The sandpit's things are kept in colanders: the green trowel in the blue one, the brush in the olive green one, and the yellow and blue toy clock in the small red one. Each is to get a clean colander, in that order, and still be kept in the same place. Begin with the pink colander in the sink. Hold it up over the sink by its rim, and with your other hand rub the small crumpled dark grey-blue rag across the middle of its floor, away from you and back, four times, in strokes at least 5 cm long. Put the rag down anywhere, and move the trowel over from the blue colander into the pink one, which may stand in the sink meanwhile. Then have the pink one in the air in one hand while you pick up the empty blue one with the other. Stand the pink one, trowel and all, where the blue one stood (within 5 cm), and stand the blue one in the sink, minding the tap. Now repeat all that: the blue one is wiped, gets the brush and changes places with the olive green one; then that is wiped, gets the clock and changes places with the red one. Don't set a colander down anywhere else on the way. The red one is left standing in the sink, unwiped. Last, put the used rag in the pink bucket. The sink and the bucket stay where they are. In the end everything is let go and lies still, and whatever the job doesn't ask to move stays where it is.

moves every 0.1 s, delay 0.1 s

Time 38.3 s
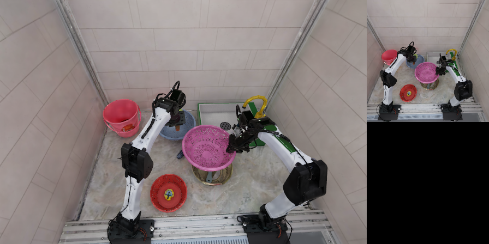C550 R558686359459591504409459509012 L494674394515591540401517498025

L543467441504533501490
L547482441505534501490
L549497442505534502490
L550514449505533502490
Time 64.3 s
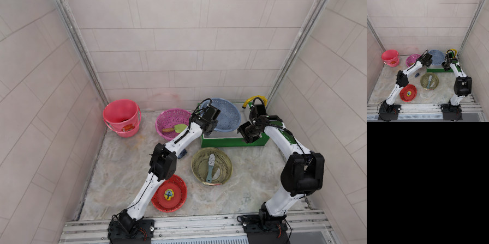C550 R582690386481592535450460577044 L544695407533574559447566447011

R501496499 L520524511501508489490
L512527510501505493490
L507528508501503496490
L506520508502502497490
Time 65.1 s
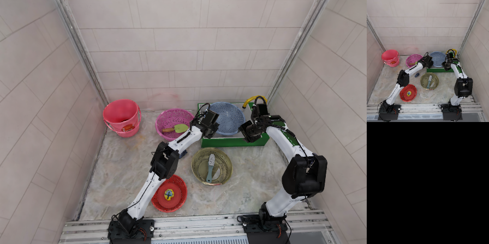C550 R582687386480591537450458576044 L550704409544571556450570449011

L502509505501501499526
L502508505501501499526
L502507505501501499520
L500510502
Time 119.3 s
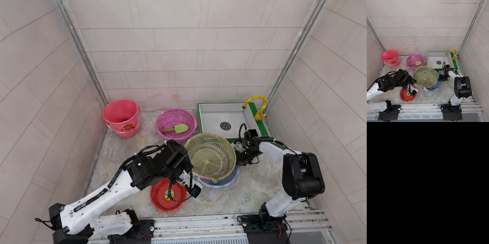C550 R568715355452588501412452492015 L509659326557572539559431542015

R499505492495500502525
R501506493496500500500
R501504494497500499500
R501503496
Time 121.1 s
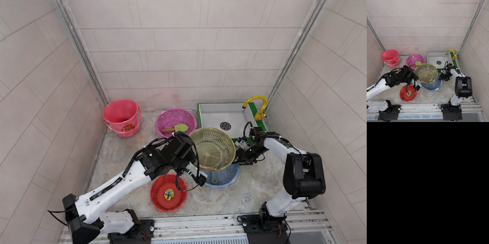C550 R573707355450587496414450496044 L513662337552574542557433547015

R521462516499511498500 L526507567501487499490
R521469524498516497500 L527507568502487499490
R521478537496524496500 L526508568502488499490
R522486546494531496500 L526509568502489500490
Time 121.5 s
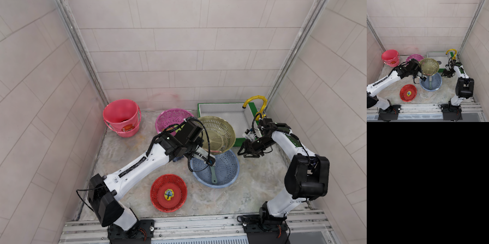C550 R579696361451587503413451505044 L521665358546574549552433553015

R523492553493535497500 L525511569501490500490
R524494558494538497500 L525514568501490500490
R523495559496537497500 L524519566500491501490
R522495556498535498500 L524523564500492502490
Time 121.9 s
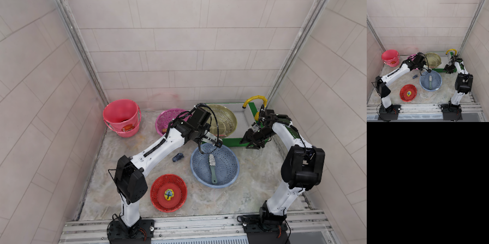C550 R585694376456589510418455535044 L530667380542573555547431556015

R519495548499530498500 L523531559500494503490
R517495543500526498500 L522540554499496504490
R515494536501521498500 L520550543499499505490
R513494530502517498500 L519556534499502506490
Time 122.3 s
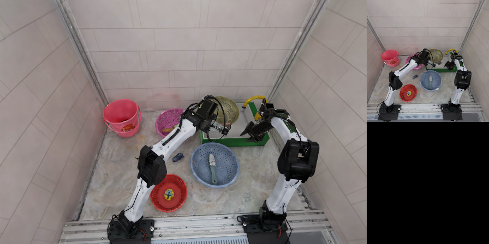C550 R588695388461590517430459558044 L539673400540570560543429555015

R510494521502511499500 L516559521497505505490
R508494516503507499500 L516556516497507503490
R507494513504505498500 L511549511497506502490
R506495511504504498500 L510544508497505501490
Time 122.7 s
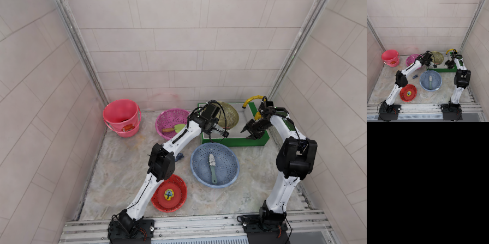C550 R589695392462591519435460565044 L544690406537574556548433556015

R506495511504503498500 L507539505498504500490
R506495510504502498500 L504540503498503500490
R505495509504502498500 L502540502497503501490
R504496507503501499500 L501533502498502500490
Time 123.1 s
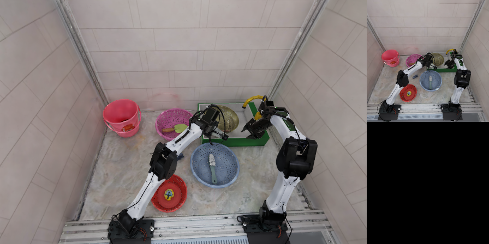C550 R590694393464591521436459566044 L546699407539575554550434556015

R502497504 L502520503
R501498502 L500519502
L499514501
L499511502
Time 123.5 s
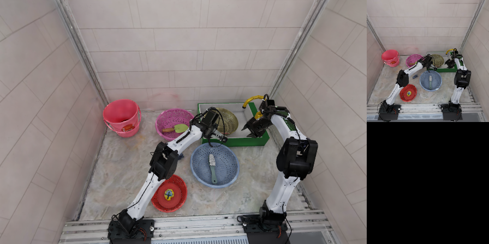C550 R591693394464591523437458565044 L546703407539574554550433555015

L499511501498501500522
L498511501498501501522
L498512500498501501518
L498513498497501502500
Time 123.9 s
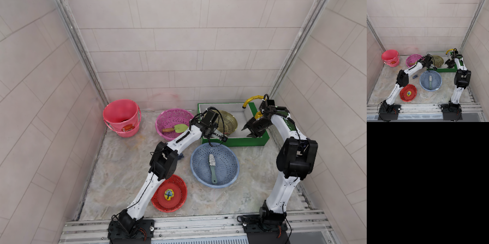C550 R591693395464591523437458565044 L547702408540573555549432554035

L498513497497501502500
L499513497497501502500
L498512497498500502500
L498510498
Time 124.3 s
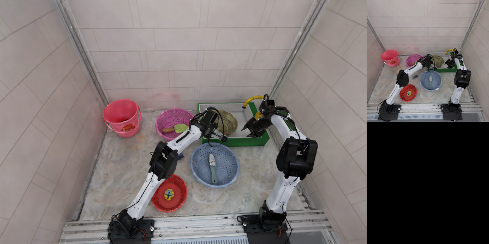C550 R591694395464591523437458565044 L547703408541574554550433554036

L498506498
hold
hold
hold
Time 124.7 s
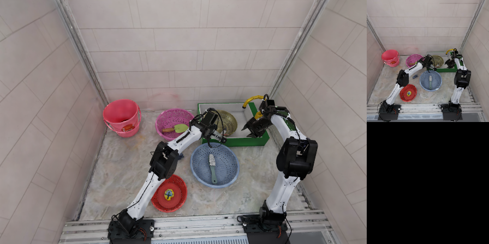C550 R591694395464591523437458565044 L546705408540575552551434556036

R497499502500500499500 L498495498
R494497505499500497500 L496491496
R489494510499501495500 L493482491
R485492514498502493500 L490470487
R478495516498503491490 L482460480499499500500
R476499517497503490490 L478451476498498499500
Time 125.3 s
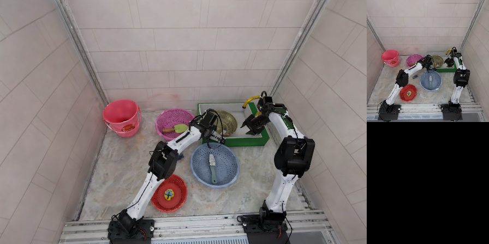C550 R589691399468592524435460565042 L544706406539576552551435556036

R481509513497504491492 L469449473494493496500
R486517511497505493500 L462450472491488493500
R493520506497504495500 L451460471485480490506
R496519507499504497500 L444470470480475488506
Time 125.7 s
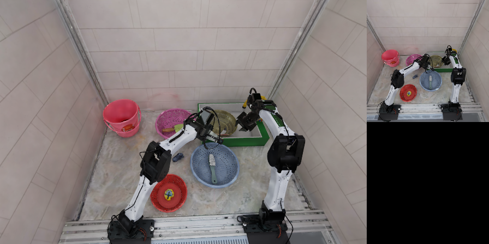C550 R582693403475594523433466566033 L535697398536579549547439564037

R497513505500502498500 L440480468476470487510
R496508503 L439485466474468487507
R496506501 L441488465474465487509
R496506500 L442490464474463487506
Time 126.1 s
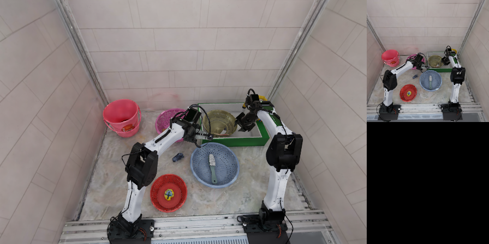C550 R582696405477594523434467568033 L516694390531586541520452585049

R496506500 L445493465474462488509
R496506500 L446496466474461488507
R496506499 L452499469476463489509
R498505499 L457502470478465491505
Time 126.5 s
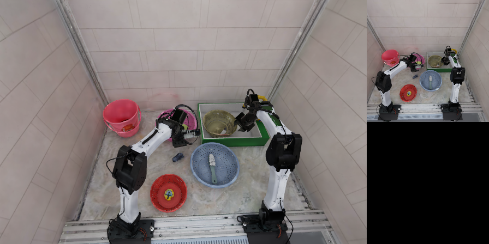C550 R581696405477595523434467568033 L497696381526592530482474595060

R500503499 L468505475482469492500
L476508479485473493500
L488512484489479494500
L497514489492485494500
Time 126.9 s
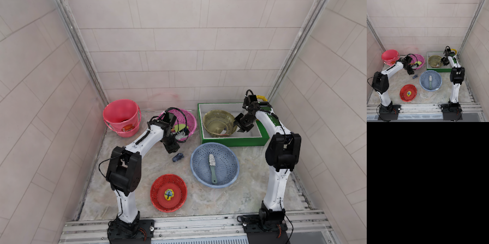C550 R581697405478595523434468568033 L486703375523595519453493588064

L504511494497490495500
L508508498500494496500
L507503499501496497500
L506498500501498497500
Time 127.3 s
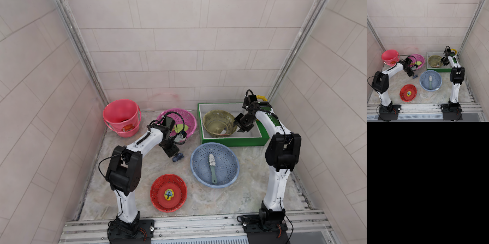C550 R581697405478595523434468568033 L485709373523596517444499583064

L504496500
L504496498
L503496497
L503496497
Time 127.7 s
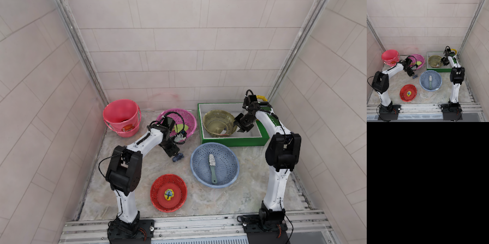C550 R581697405478595523434468568033 L486709373524595518443498582064

L503496497
L502497497
L502497497
L501497498
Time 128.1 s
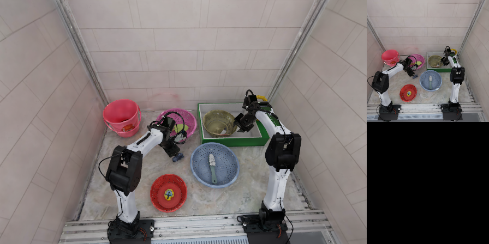C550 R581697405478595523434468568033 L486709373525595518442500582064

L500497499
L499497499
L499497499
L499497499
L499497499
L499498499
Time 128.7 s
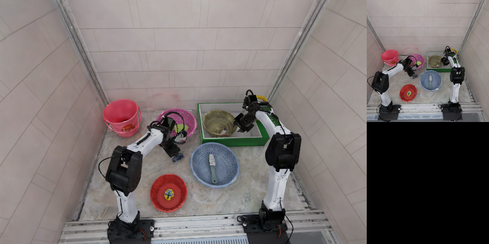C550 R581697405478595523434468568033 L487708373525595518442500582064

hold
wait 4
R498503500 L502503499
R497508501500501500500 L505506497499500499500
R495515504 L509513495498500499500
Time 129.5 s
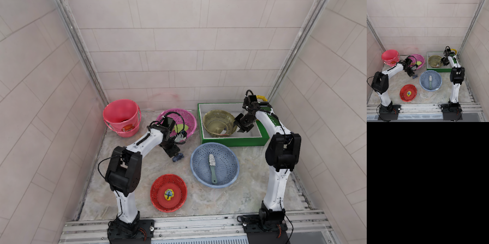C550 R581698404478595522434469568033 L487708372525595517443500582064

R493520508 L514517495498500498500
R490526512 L517525497498499497500
R488534514 L518533498498499497500
R489535515 L515537502498499498500
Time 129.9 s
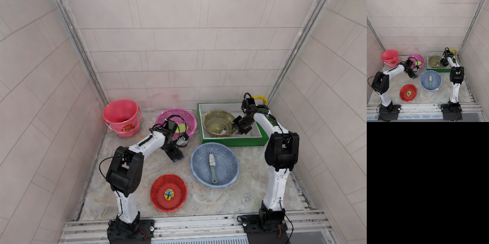C550 R580704405478595522435469569033 L490712369526595515443502582064

R491532515 L512540505
R493523514503501499500 L509534507
R494517513504501499500 L507529507
R495512508 L506520507
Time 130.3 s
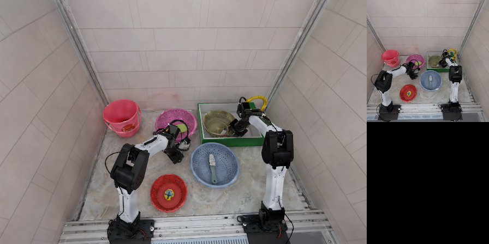C550 R577713408477595522435468569033 L492721368526595513443504582064

R496509505 L505515505
R497508502 L504513504
R498507501 L503513502
R498506500 L502513501
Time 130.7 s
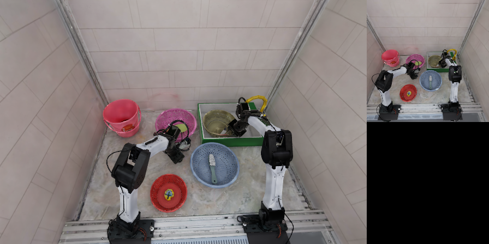C550 R577714409478594525436467569032 L493722370527595515443503582064

R499505499 L502513501
R500504498 L501512500
R500503497498500500494 L501507500499499500493
R500503496498500500494 L501502501500500499493
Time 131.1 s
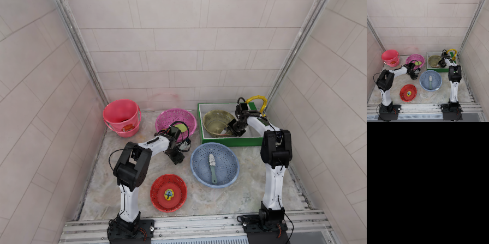C550 R576715410478594525435467569031 L493725370527595514443504582062

R500502497498500500471 L501499501500500499460
R500500497499500500474 L501499501500500500460
R500499499500500500486 L500500500500500500460
R500499499500499500486 L499500500500500500468
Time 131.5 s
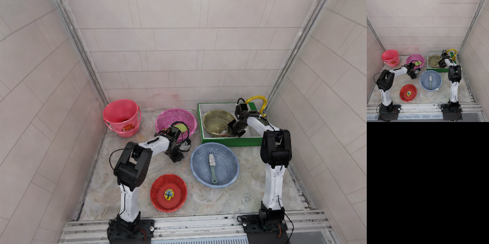C550 R576716409478595524436468569015 L494725370528595514442505582033

R500498499500499500486 L499500500500500500469
L500500500500500500469
L500500500
L499500500
hold
hold
L500500500
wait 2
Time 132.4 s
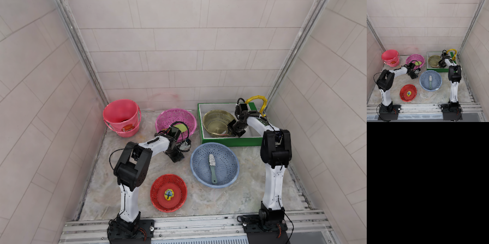C550 R576716409478595524435468569015 L494725370528595514442505582032

R500494500 L500495500
R500489500 L500490500
R500479500500505501490 L500479500
R500469501501509502490 L501469501
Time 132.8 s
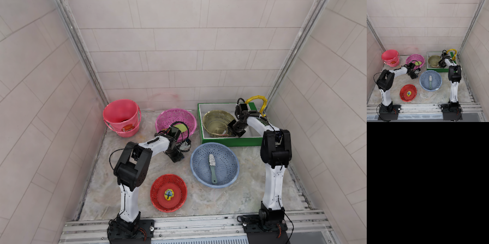C550 R576716409478595523435468569015 L493725370527595513442505582032

R495456499504514503490 L506453504503500498490
R490444497508518504490 L511441506506499495490
R482431495516512500490 L519429508509498492490
R476424495523505497490 L527422509511498489490
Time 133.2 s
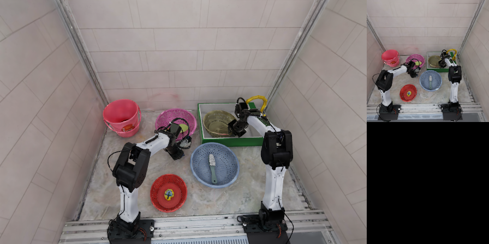C550 R575710405480596521441471575015 L495717371528595514442505581032

R480431497526496491490 L535418512513497485490
R488441502527489487490 L539419513513496483490
R499454507526483483490 L542420516513495481490
R506461509525478480490 L546421519513495479490
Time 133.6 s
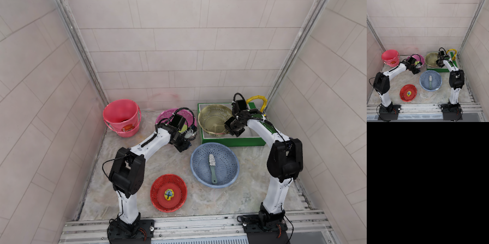C550 R567695398485592535432465565015 L505697375539588526441503581032

R506465511524477479490 L551425525513494477490
R504465513524476480490 L555428531513494476490
R501462515522479483490 L560440538512494476490
R500459516521483485490 L562455542510494477490
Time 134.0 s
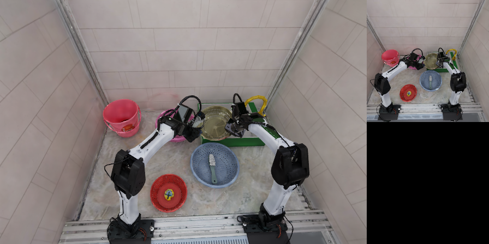C550 R569692396493590544413473541015 L520678383554575538438505579032

R500458515517489490490 L558474541507495480490
R500457514515494494490 L554481539507495482490
R500460514514498498490 L545489535507496485490
R500462514513500500490 L539494532507497488490
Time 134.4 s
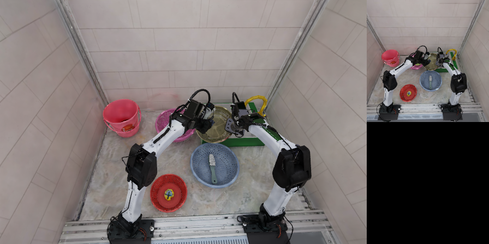C550 R569688397496587549405481526015 L537675395563564543436511576032

R499464513513501502490 L530498528507498491490
R498465513512502503490 L524500526506499493490
R498464513513502503490 L517498521506499494490
R498465513513502503490 L514494518506499495490
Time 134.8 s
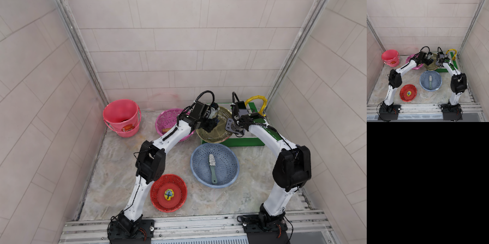C550 R569688397497587549405483525015 L545682402565561545436514575032

R498468512512502503490 L511488513506499495490
R498477511509502503490 L509482511507499495490
R498489508505501502490 L507480508507499495490
R499500504 L506480508506499495490
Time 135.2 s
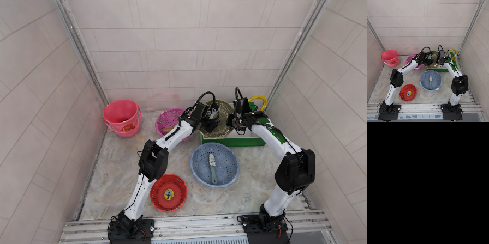C550 R569679400496582558405478524015 L547685404566560545436514575032

R500505501 L506481507506499496490
R500505500 L505482506505499496490
R500505500 L505484506505499497490
R500505500 L504488504504499498490
